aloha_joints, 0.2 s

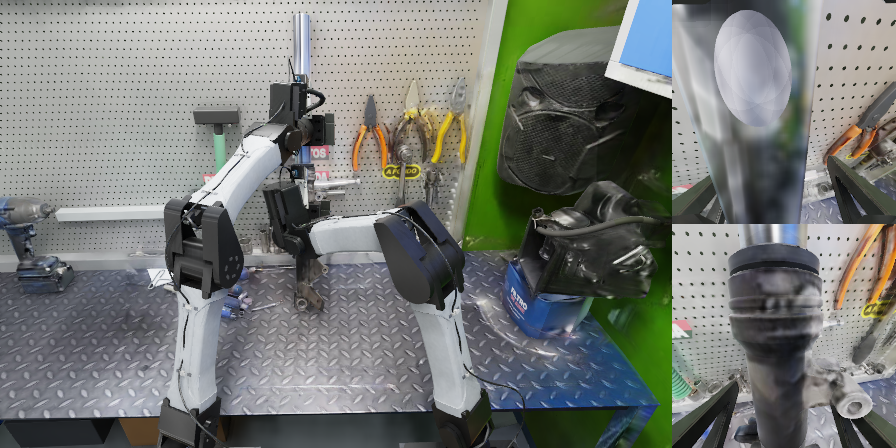R joints 44 111 84 11 51 13, 473 53 256, 98 -13 -17, -13 -99 -1, 91. L joints -23 115 128 -26 -12 -5, 558 36 419, 96 -17 -21, -17 -98 4, 92. Camera -372 -10 715, 85 -1 -52, -2 -100 -1
[-0.393, 2.004, 2.239, -0.447, -0.203, -0.087, 0.99, 0.773, 1.943, 1.472, 0.198, 0.890, 0.225, 0.99]

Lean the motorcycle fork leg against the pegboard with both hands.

[-0.410, 1.849, 2.103, -0.430, -0.258, -0.068, 1.00, 0.840, 1.876, 1.399, 0.150, 0.947, 0.248, 1.00]
